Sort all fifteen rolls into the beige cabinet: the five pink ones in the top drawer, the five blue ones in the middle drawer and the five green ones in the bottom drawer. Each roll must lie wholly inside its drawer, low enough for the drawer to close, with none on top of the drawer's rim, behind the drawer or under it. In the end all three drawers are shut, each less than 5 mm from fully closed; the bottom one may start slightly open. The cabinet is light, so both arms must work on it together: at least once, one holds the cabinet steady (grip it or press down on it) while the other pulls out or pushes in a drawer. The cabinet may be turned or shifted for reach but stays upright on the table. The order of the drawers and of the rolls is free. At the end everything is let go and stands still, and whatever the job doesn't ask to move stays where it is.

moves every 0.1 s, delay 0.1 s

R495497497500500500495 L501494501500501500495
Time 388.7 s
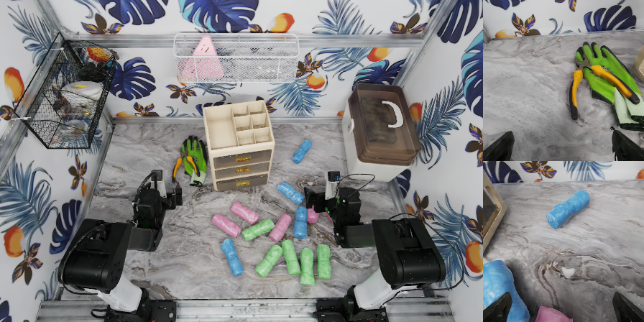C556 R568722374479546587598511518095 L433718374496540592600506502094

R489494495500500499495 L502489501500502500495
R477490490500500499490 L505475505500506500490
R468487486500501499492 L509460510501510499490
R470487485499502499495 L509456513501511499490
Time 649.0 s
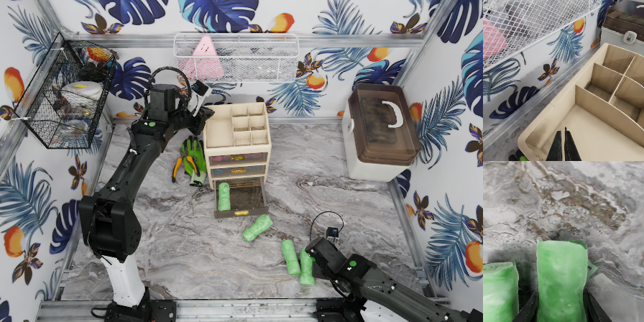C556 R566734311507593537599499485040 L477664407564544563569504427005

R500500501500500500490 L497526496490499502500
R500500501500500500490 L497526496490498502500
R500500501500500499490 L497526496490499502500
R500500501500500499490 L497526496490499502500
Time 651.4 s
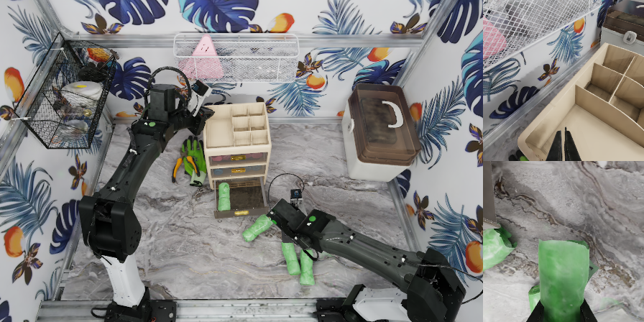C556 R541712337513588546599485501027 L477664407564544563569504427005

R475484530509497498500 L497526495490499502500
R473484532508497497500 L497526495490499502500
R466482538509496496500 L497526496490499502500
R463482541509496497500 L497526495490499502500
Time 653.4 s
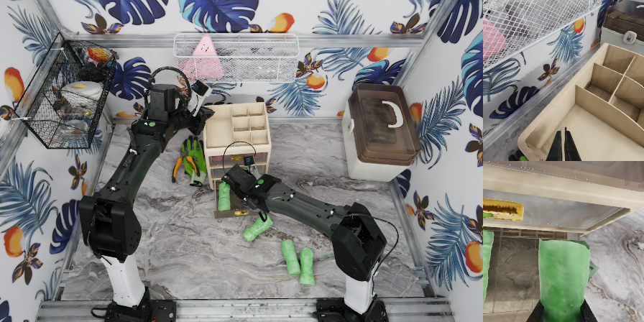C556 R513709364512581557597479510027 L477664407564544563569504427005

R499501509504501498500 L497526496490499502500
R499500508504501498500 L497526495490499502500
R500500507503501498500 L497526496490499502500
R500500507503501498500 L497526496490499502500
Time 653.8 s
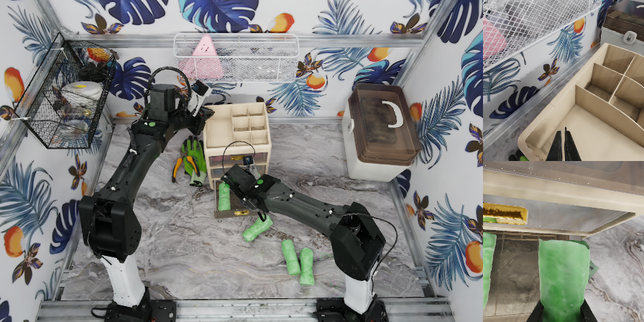C556 R513709365511581557597479511027 L477664407564544563569504427005

R500500507503501498500 L497526496490499502500
R500500507504501498500 L497526495490499502500
R500500507504501498500 L497526495490499502500
R500500507503501498500 L497526496490499502500
R501500507503502498500 L497526496490499502500
R501500507503502498500 L497526496490499502500
R501500507503502498500 L497526496490499502500
R501500507503501498500 L497526496490499502500
R501500507503501498500 L497526496490498502500
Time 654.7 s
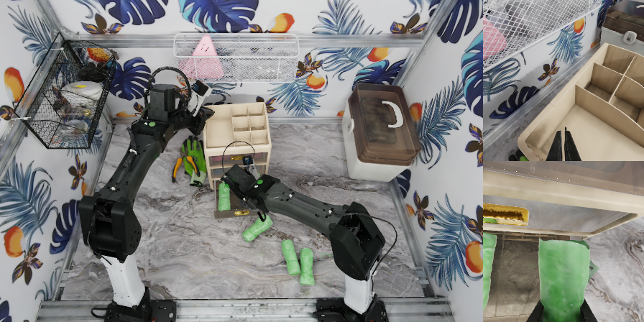C556 R513709365511581558597479510027 L477664407564544563569504427005

R501499506503501498500 L497526496490498502500
R500498506503501499500 L497526495490499502500
R500498506503501499500 L497526495490499502500
R500498506503501499500 L497526495490499502500
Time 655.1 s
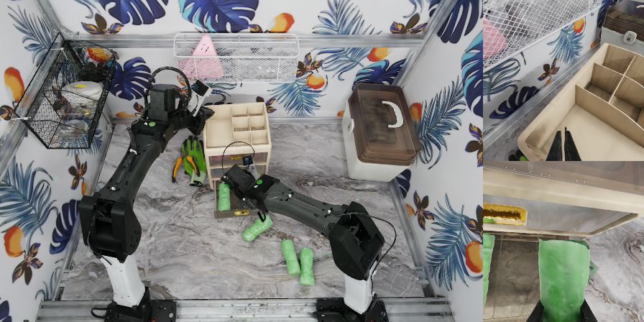C556 R513710365512581558597478510027 L477664407564544563569504427005

R500498506503501499500 L497526495490499502500
R500498506503501499500 L497526495490499502500
R500498506503501499500 L497526495490499502500
R500498505503501499500 L497526495490499502500
R500498505 L497526495490499502500
R499498504 L497526496490499502500
R499498503 L497526495490499502500
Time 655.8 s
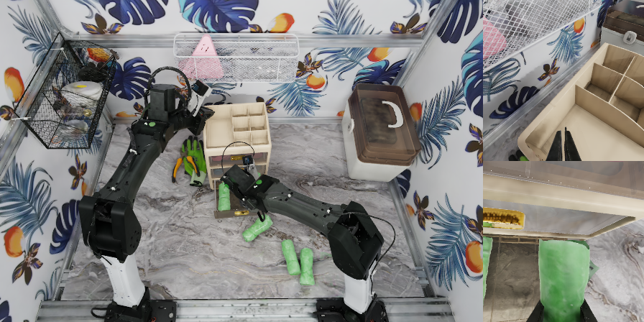C556 R513710366513580559597477509027 L477664407564544563569504427005

R499498503 L497526495490499502500
R499498502 L497526495490499502500
R499498502 L497526496490499502500
R499503503 L497526496490499502500
R499509504 L497526496490499502500
R499519504 L497526496490499502500
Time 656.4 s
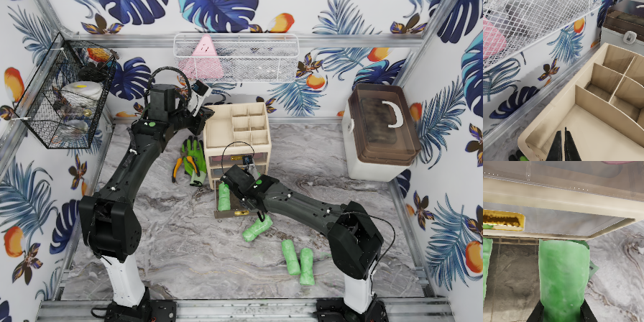C556 R512710366513579560597478509027 L477664407564544563569504427005

R501527502 L497526496490499502500
R502531502 L497526496490499502500
R501528504 L497526496490498502500
R499521506 L497526496490498502500
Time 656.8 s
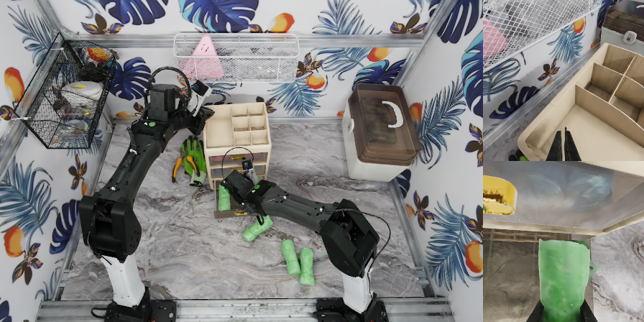C556 R513718366514580559597476509027 L477664407564544563569504427005

R498517507 L497526495490499502500
R498510505 L497526496490499502500
R499506503 L497526495490499502500
R501505500500500500514 L497526495490499502500
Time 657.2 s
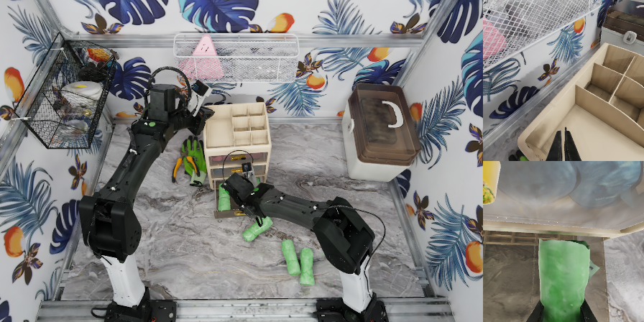C556 R512722368513579560597478509027 L477664407564544563569504427005

R502505499499500499512 L497526496490499502500
R502505499499500499507 L497526496490499502500
R503505497 L497526495490499502500
R503505497 L497526495490499502500
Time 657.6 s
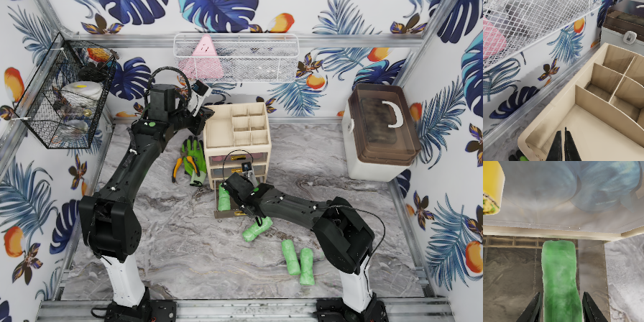C556 R512722368512578561597478508039 L477664407564544563569504427005

R503505497 L497526496490499502500
R502499497 L497526496490499502500
R501493496 L497526496490499502500
R498479494 L497526496490499502500
R495464493 L497526495490499502500
R497460490 L497526496490499502500
R500462484500500502500 L497526496490499502500
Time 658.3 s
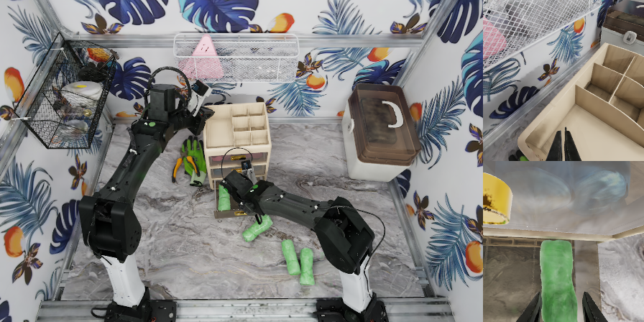C556 R511717368514579560597476509039 L477664407564544563569504427005

R511471470498500503514 L497526496490499502500
R517476462498500505514 L497526496490498502500
R519483460497500505508 L497526496490498502500
R518488458496499506500 L497526496490499502500
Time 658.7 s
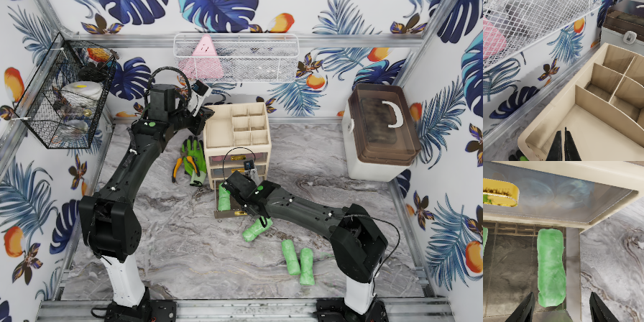C556 R517710360513580559597476510052 L477664407564544563569504427005

R516491458495498508500 L497526495490499502500
R517493454494498509500 L497526495490499502500
R510493465495499508500 L497526495490499502500
R509496465495498509500 L497526496490499502500
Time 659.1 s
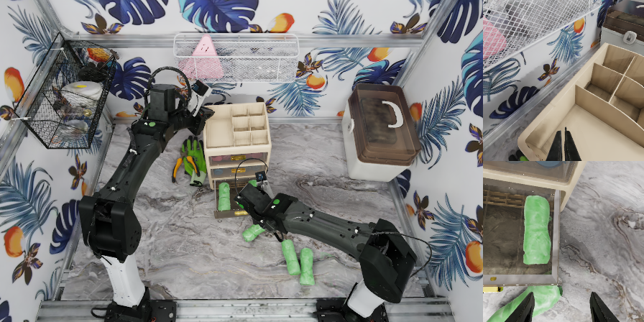C556 R523708348509582557597481512052 L477664407564544563569504427005

R512502462494498510500 L497526495490499502500
R517506454492497511500 L497526495490499502500
R509501465494497511500 L497526496490499502500
R507500466495498510500 L497526495490499502500
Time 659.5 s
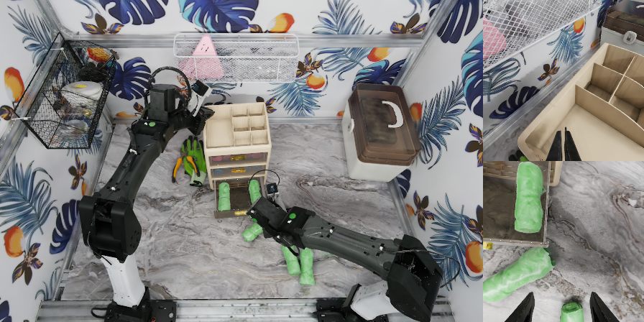C556 R529710338503585553598487515052 L477664407564544563569504427005

R509503463495498508500 L497526496490499502500
R514506456495498507500 L497526496490499502500
R511503465495499507500 L497526496490499502500
R512502466496500506500 L497526495490499502500
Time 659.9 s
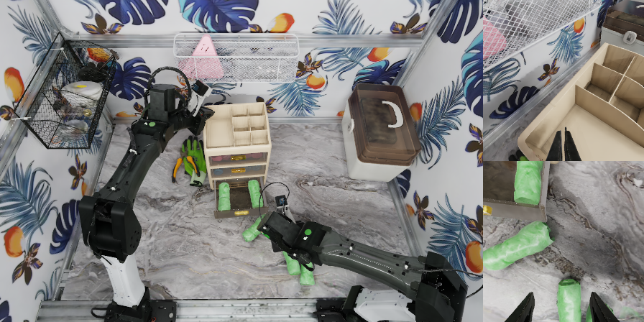C556 R533711328497585552598492518052 L477664407564544563569504427005

R513504467495500505500 L497526496490499502500
R515506464495500504500 L497526496490499502500
R515504469495501503500 L497526496490499502500
R512506474496501503500 L497526496490499502500
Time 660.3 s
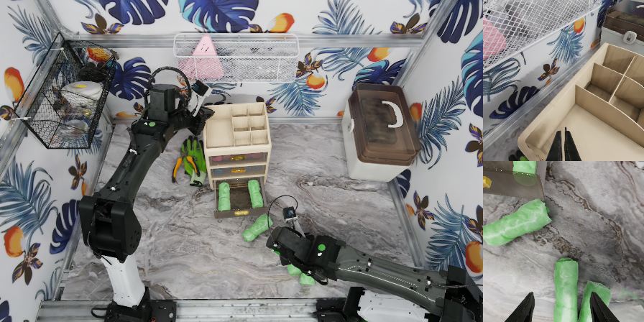C556 R537711320494586551598495520052 L477664407564544563569504427005

R510509479496501502500 L497526496490498502500
R510510482496502501500 L497526496490498502500
R507508486497502501500 L497526495490499502500
R505507490498501502500 L497526495490499502500
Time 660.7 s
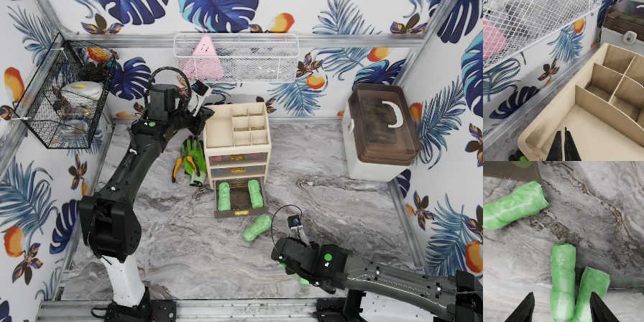C556 R539714315494587549598496520052 L477664407564544563569504427005

R504508493 L497526495490499502500
R503508495 L497526495490499502500
R500508497 L497526495490499502500
R498505498499501503500 L497526495490499502500
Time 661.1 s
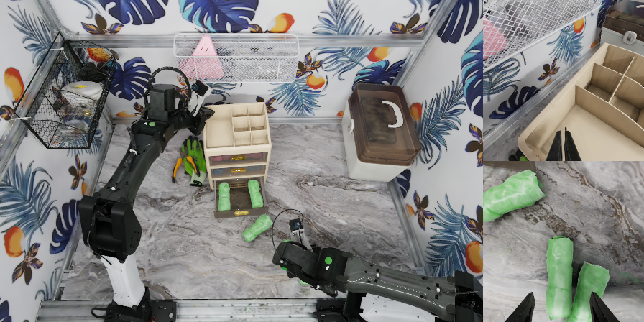C556 R541717314495587549598495520052 L477664407564544563569504427005

R498503498499501503500 L497526495490499502500
R498501497 L497526495490499502500
R499501497 L497526495490499502500
R500501497 L497526495490499502500
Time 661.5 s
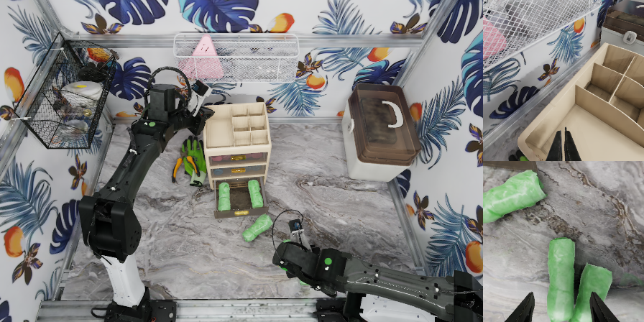C556 R540717314493587549598496520052 L477664407564544563569504427005

R500502497 L497526495490499502500
R500502496 L497526495490499502500
R500502496 L497526495490499502500
R500502496 L497526496490499502500
R500502496 L497526495490499502500
R500502496 L497526495490499502500
R501502496 L497526495490499502500
R501502497 L497526496490499502500
R501502496 L497526496490499502500
R500502496 L497526495490499502500
R500502496 L497526496490499502500
R501502496 L497526496490499502500
R501502496 L497526496490499502500
R501502496 L497526496490498502500
R501502497 L497526496490499502500
R501502497 L497526496490499502500
R500501497 L497526495490499502500
R500501496 L497526495490499502500
R500501496 L497526496490499502500
R500501497 L497526495490499502500
R500500497 L497526496490499502500
R498506497 L497526496490499502500
R496512497 L497526496490499502500
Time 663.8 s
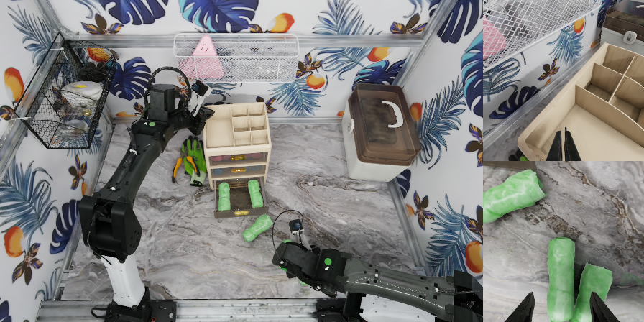C556 R540717314493587549598497519052 L477664407564544563569504427005

R495523498 L497526496490499502500
R493531499 L497526496490499502500
R492531500 L497526496490499502500
R491527502500500504500 L497526496490498502500
